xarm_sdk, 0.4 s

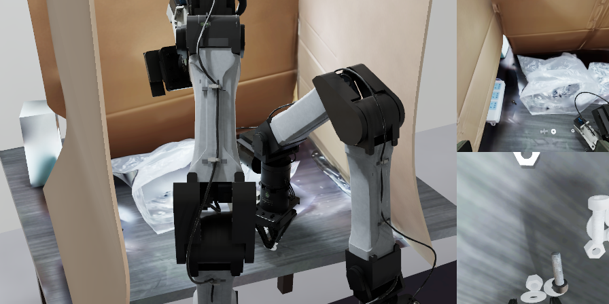R 286 -102 21, 2 0 -100, 51 -86 1, 24. L 269 90 424, 84 -2 -54, -3 -100 0, 92. Camera -669 438 844, 79 -37 -49, -42 -91 0
right.set_servo_cartesian([286.2, -101.6, 21.2, 179.7, -0.8, 30.4])
right.set_gripper_position(224)
left.set_servo_cartesian([269.0, 89.8, 423.9, -179.7, -57.5, -1.8])
left.set_gripper_position(850)

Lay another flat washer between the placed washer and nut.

right.set_servo_cartesian([285.6, -102.3, 14.4, 180.0, 0.6, 30.4])
left.set_servo_cartesian([269.0, 89.8, 423.9, -179.6, -57.7, -2.0])
